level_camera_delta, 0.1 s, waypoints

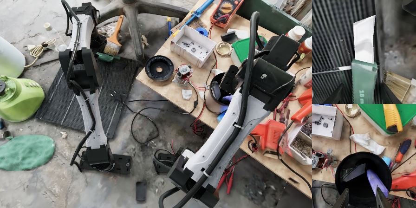R 234 542 252, 13 90 42, 89 8 -45, 38. L -264 819 531, -6 100 -2, 40 4 92, 52. Camera 842, 1 94 33, 100 -1 0

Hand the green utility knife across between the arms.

R501486499503505491501 L497498502504501499499
